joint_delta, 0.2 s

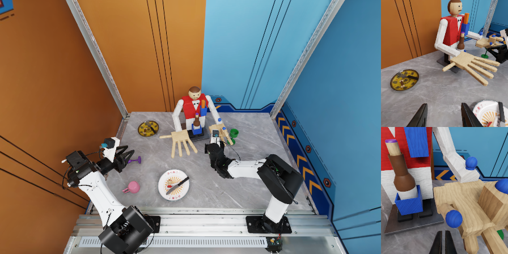R joints 45 102 49 36 45 13, 404 -67 153, 97 -2 -23, -1 -100 2, 5. L joints 48 59 55 -60 74 63, 246 337 286, 80 -55 -25, -57 -82 0, 41. Camera -123 55 885, 64 1 -77, 0 -100 -1

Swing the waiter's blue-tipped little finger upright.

R496474511480496501501 L500500500500500500501
